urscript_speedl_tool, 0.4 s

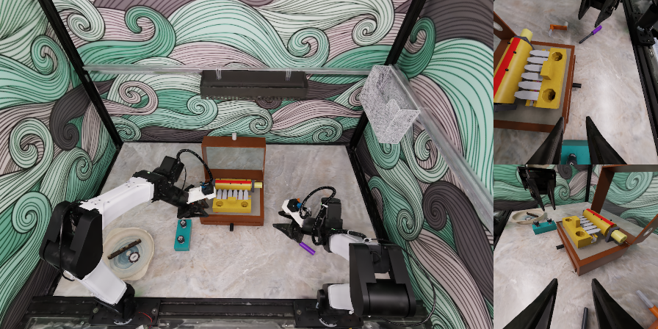R 119 789 437, -85 35 40, 42 0 91, 47. L -135 767 459, 68 73 3, 8 -3 -100, 33. Camera 900, 1 75 66, 100 -1 0

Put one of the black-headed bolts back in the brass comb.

speedl(in_tool([0.000, 0.000, 0.000, 0.00, 0.00, 0.00]), a=5) # right
rq_move(132) # right
speedl(in_tool([-0.091, 0.063, -0.048, 0.09, -0.31, -0.11]), a=5) # left
rq_move(166) # left
